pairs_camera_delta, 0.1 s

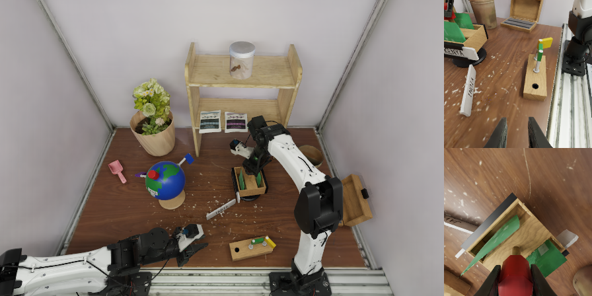R 114 84 877, -18 51 84, 60 -62 51, 30. L -63 308 730, 85 3 53, 35 72 -60, 25. Camera 883, 0 -64 -77

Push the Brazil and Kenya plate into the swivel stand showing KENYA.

R: position x=-2 y=-5 z=+6 rotation rx=+0.0 ry=-5.5 rz=-4.3 grip=-16 | L: position x=-4 y=+5 z=+2 rotation rx=+0.3 ry=-0.2 rz=+0.8 grip=+1
